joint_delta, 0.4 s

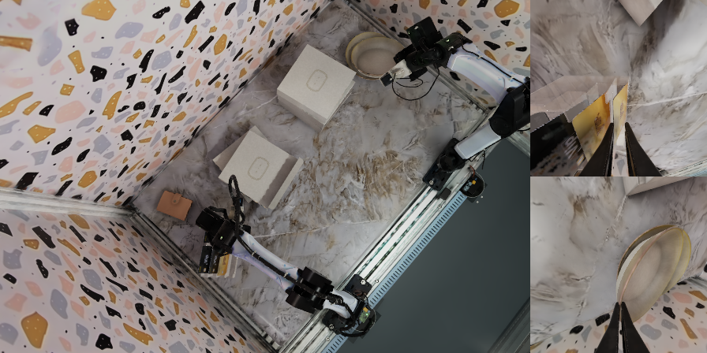R joints -20 98 75 -52 0 -94, 345 -433 106, 27 -8 -96, 92 -27 28, 4. L joints 6 130 113 -73 -2 65, 435 355 62, -1 2 -100, -86 -52 -1, 14. Camera 367 282 1164, 10 -13 -99, -79 -62 0

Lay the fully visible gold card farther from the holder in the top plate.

R491349325584491479496 L501503500503501506499
